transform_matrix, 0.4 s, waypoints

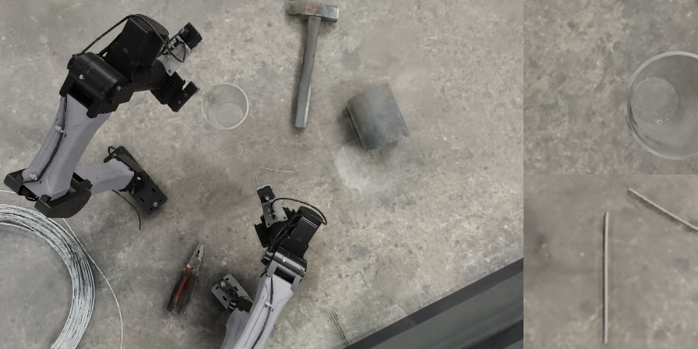R 229 -76 107, 15 47 -87, 95 -33 -1, 15. L 274 273 313, 45 1 -89, 0 -100 0, 92. Camera 241 -27 1134, 3 4 -100, 76 -65 0
right matrix: 0.290 0.945 0.150 0.229 0.821 -0.326 0.469 -0.076 0.492 -0.013 -0.870 0.107; gripper: 0.015
left matrix: 0.891 0.005 0.455 0.274 0.002 -1.000 0.006 0.273 0.455 -0.004 -0.891 0.313; gripper: 0.092

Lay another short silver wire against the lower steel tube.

right matrix: 0.295 0.944 0.146 0.248 0.823 -0.329 0.463 -0.032 0.485 -0.017 -0.874 0.023; gripper: 0.016
